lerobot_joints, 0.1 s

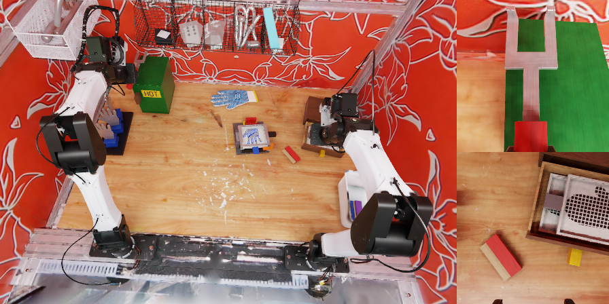R joints -1 84 68 -44 0 -1, 366 -307 169, 50 0 -87, 1 -100 1, 40. L joints 10 118 107 -32 14 3, 568 363 207, 74 -11 -67, -4 -99 13, 20. Camera -118 -13 857, 50 1 -86, 6 -100 2
{"right_j1.pos": -0.9, "right_j2.pos": 84.3, "right_j3.pos": 68.3, "right_j4.pos": -44.2, "right_j5.pos": 0.0, "right_j6.pos": -0.8, "right_grip.pos": 43, "left_j1.pos": 9.6, "left_j2.pos": 118.1, "left_j3.pos": 107.0, "left_j4.pos": -32.1, "left_j5.pos": 14.1, "left_j6.pos": 2.6, "left_grip.pos": 22}

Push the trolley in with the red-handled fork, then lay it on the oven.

{"right_j1.pos": -0.9, "right_j2.pos": 84.3, "right_j3.pos": 68.3, "right_j4.pos": -44.2, "right_j5.pos": 0.0, "right_j6.pos": -0.8, "right_grip.pos": 43, "left_j1.pos": 8.9, "left_j2.pos": 123.5, "left_j3.pos": 113.5, "left_j4.pos": -33.8, "left_j5.pos": 15.5, "left_j6.pos": 2.3, "left_grip.pos": 0}
